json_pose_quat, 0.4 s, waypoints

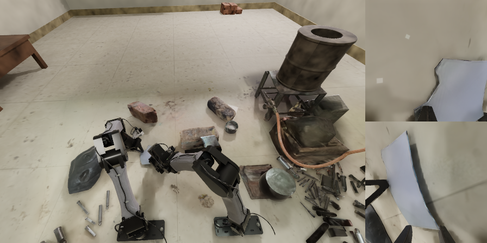R 311 178 35, 42 48 -77, -50 -58 -64, 30. L 400 265 16, -7 -51 -86, -19 -84 51, 0. Camera -87 16 826, 66 -1 -75, -4 -100 -2
{"right": {"position": [0.311, 0.178, 0.035], "rotation": [0.317, -0.881, 0.329, -0.120], "gripper": 0.030}, "left": {"position": [0.400, 0.265, 0.016], "rotation": [0.267, 0.958, -0.104, -0.010], "gripper": 0.000}}

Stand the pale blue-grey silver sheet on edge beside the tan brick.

{"right": {"position": [0.337, 0.202, 0.090], "rotation": [0.392, -0.847, 0.325, -0.151]}, "left": {"position": [0.399, 0.266, 0.020], "rotation": [0.259, 0.960, -0.106, -0.016]}}
